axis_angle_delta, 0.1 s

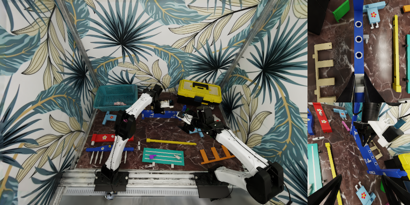R 302 -130 204, 54 54 -65, 84 -41 36, 92. L 414 -17 131, 0 -50 -87, -100 1 -1, 18. Camera -114 68 893, 63 -1 -78, 0 -100 2

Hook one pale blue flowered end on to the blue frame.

right position: -1.1 -3.8 0.1; rotation: 0.08 0.50 -0.86 14.7; gripper: 9.3
left position: 0.5 0.3 -1.2; rotation: 0.99 -0.14 0.08 1.4; gripper: 0.0
